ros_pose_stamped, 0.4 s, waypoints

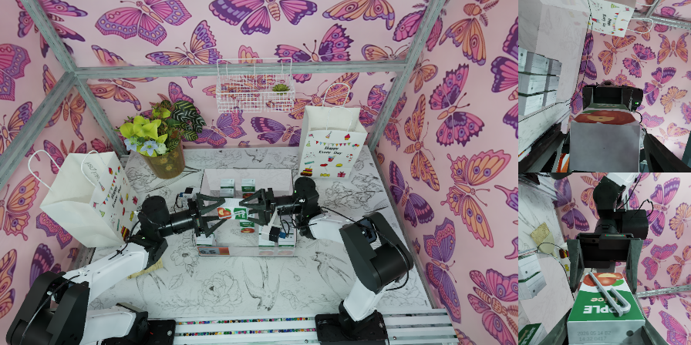R 275 -4 237, -10 99 1, 17 0 99, 50. L 277 60 235, 33 -94 -9, 17 -3 99, 76. Camera -133 -40 919, 62 -1 -78, -3 -100 -1
right_pose: {position: {x: 0.2746, y: -0.0035, z: 0.2366}, orientation: {x: -0.024, y: -0.701, z: -0.706, w: 0.096}}
right_gripper: {position: 0.0495}
left_pose: {position: {x: 0.2773, y: 0.0601, z: 0.2347}, orientation: {x: 0.716, y: 0.179, z: 0.065, w: 0.672}}
left_gripper: {position: 0.0761}

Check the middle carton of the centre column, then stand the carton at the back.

right_pose: {position: {x: 0.2750, y: -0.0033, z: 0.2373}, orientation: {x: -0.024, y: -0.701, z: -0.706, w: 0.095}}
right_gripper: {position: 0.0383}
left_pose: {position: {x: 0.2821, y: 0.0490, z: 0.2346}, orientation: {x: 0.711, y: 0.194, z: 0.080, w: 0.671}}
left_gripper: {position: 0.0621}
